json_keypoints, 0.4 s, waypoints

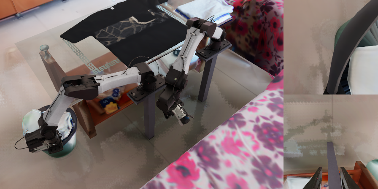R -139 218 354, 3 8 -100, 3 100 8, 32. L 142 719 220, 26 1 -96, 93 -28 25, 5. Camera -642 733 1339, 53 -38 -76, -61 -79 -3
{"right": {"points": [-142.3, 208.8, 473.7, -139.9, 192.2, 352.1, -138.3, 244.1, 356.2]}, "left": {"points": [110.2, 718.2, 335.6, 153.2, 715.5, 223.0, 130.2, 722.4, 216.7]}}

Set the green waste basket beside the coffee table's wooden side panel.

{"right": {"points": [-142.3, 208.8, 473.6, -139.9, 191.5, 352.0, -138.3, 244.7, 356.2]}, "left": {"points": [108.8, 718.4, 335.7, 151.3, 716.1, 223.0, 132.8, 721.5, 217.7]}}
